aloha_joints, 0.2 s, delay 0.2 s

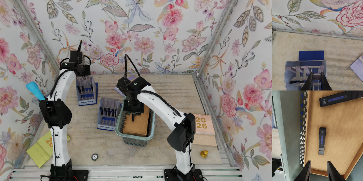R joints 44 111 117 -90 -3 46, 265 -37 205, 4 11 -99, -3 -99 -11, 28. L joints -3 132 136 -53 -5 -7, 596 287 203, 66 5 -75, 10 -99 2, 13. Camera -123 -61 884, 63 0 -78, 0 -100 -1
[-0.050, 2.307, 2.374, -0.925, -0.090, -0.131, 0.14, 0.771, 1.934, 2.042, -1.576, -0.048, 0.804, 0.31]

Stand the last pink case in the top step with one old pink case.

[-0.042, 2.323, 2.360, -0.923, -0.103, -0.146, 0.09, 0.780, 1.973, 2.041, -1.590, -0.012, 0.822, 0.30]
